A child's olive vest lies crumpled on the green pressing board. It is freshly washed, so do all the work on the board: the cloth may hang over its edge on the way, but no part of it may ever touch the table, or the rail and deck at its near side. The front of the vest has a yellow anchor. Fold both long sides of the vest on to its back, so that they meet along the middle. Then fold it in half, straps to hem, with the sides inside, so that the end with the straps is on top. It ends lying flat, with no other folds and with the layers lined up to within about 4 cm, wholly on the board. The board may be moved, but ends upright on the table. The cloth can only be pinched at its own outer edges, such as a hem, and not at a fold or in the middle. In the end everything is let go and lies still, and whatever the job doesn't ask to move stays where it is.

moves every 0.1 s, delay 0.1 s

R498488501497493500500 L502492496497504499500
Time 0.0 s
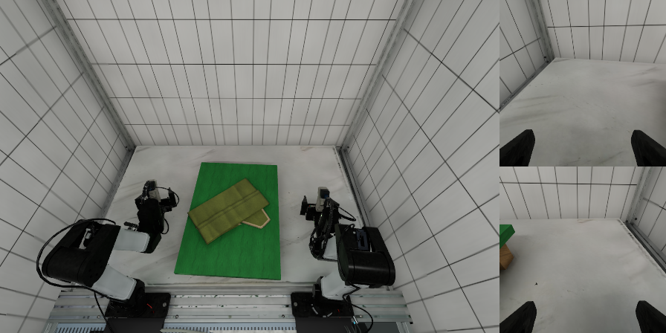C551 R566696369509527596600497492093 L401690373472523593596507527093

R495477502494485499500 L503483493494508498500
R491464504493479499493 L506475490492511497493
R487463505491474498493 L507476489490513497493
R479480501485472498493 L511486489486514498493
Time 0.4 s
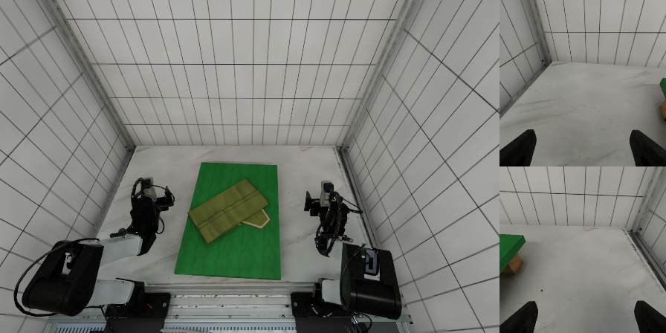C551 R566683371497526596600495505086 L402680370479524595598504521087

R476491497482471498500 L514496487483516499500
R473494494482470497494 L515500486482516500495
R474490493484470497500 L515499485482516500500
R474491493486470496494 L516499485483516500494
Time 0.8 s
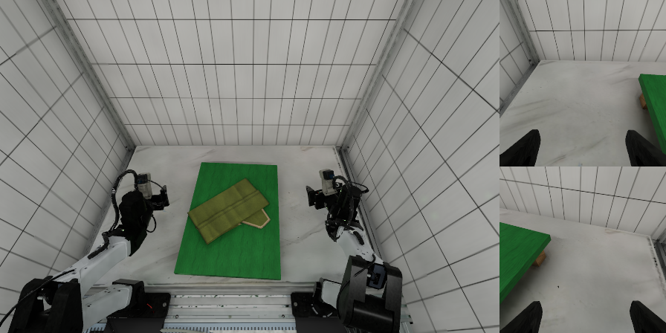C551 R562678373477538589596494528081 L404676368490534594600505509081

R474496493487471496500 L517499484485516500500
R473505492487471496495 L518503483485516500495
R473507491488472495500 L518504483486516501500
R470506492490471494494 L520503483487516501495
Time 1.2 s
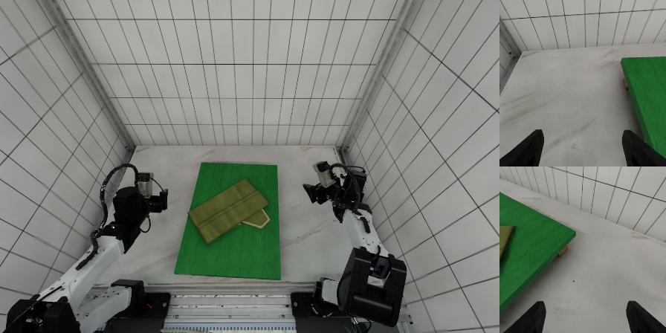C551 R556675374456551574583493555074 L409676363505548587600504492074

R467503493491471494500 L522501483488516501500
R462503493492471494494 L525500482489516501494
R459503492492471494500 L528499482489516501500
R458504491493472493494 L531499482490516502494
